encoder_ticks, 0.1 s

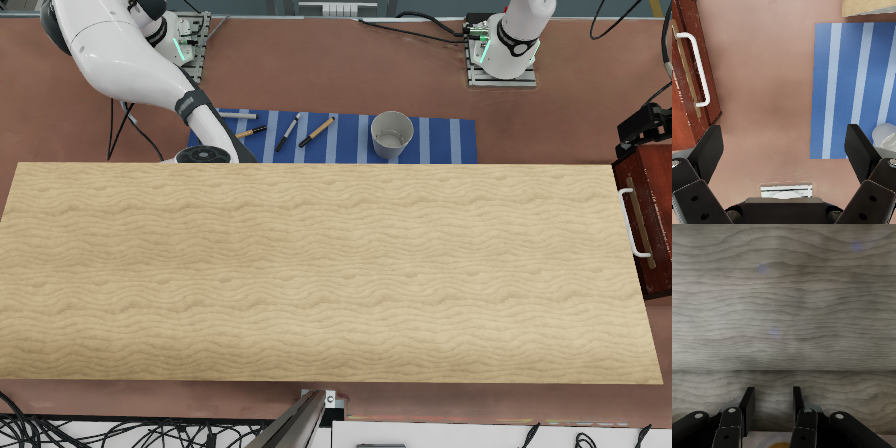R joints 21 55 12 -48 -39 137 46, 857 -150 296, 67 1 -74, 0 -100 -1, 36. L joints -15 2 14 -88 -1 91 1, 574 501 480, 4 -1 -100, -6 -100 0, 88. Camera 880 27 1034, -32 -1 -95, -1 100 -1
2288,2676,2181,1497,1606,3611,2566,36,1873,2075,2209,1044,2038,3084,2064,88

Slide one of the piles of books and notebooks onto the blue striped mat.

2283,2636,2186,1433,1604,3611,2578,36,1873,2075,2209,1044,2038,3084,2064,88
